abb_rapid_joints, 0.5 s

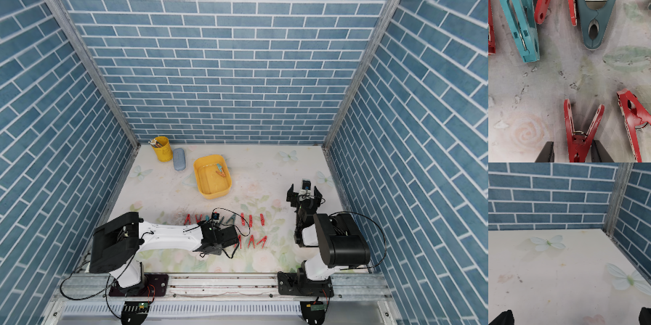R joints 1 89 10 71 13 -4, 359 -341 128, 97 -22 -13, -20 -97 11, 92. L joints -70 99 55 -45 -20 -62, 149 63 26, 33 11 -94, -12 -98 -16, 29. Camera -127 -67 879, 64 -1 -77, 0 -100 1
T_ROB_R: MoveAbsJ [1.0,88.7,10.0,71.2,12.9,-4.3], vmax, fine, tool0;
T_ROB_R: g_MoveTo 92.2;
T_ROB_L: MoveAbsJ [-70.1,99.5,55.0,-45.4,-20.3,-61.6], vmax, fine, tool0;
T_ROB_L: g_MoveTo 29.1;

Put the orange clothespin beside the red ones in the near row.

T_ROB_L: MoveAbsJ [-66.4,96.6,62.6,-54.4,-20.0,-57.9], vmax, fine, tool0;
T_ROB_L: g_MoveTo 28.8;
